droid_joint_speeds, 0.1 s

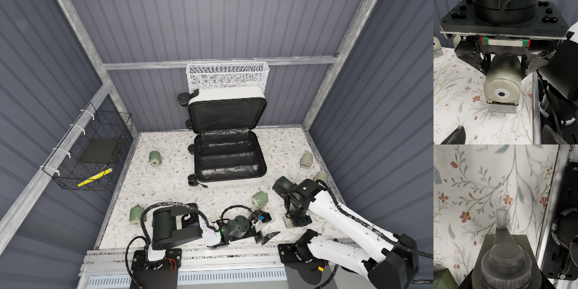R joints 33 60 46 -84 13 116, 111 -276 108, 2 -24 -97, -99 -12 1, 49. L joints -80 111 40 61 -1 -3, 91 -178 109, 20 -96 -17, -98 -21 4, 70. Camera -124 49 873, 65 -1 -76, -4 -100 -2

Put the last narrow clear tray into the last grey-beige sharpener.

[0.00, 0.00, 0.00, 0.00, 0.00, 0.00, 0.60, 0.01, -0.13, -0.09, -0.05, 0.01, 0.01, 0.24]
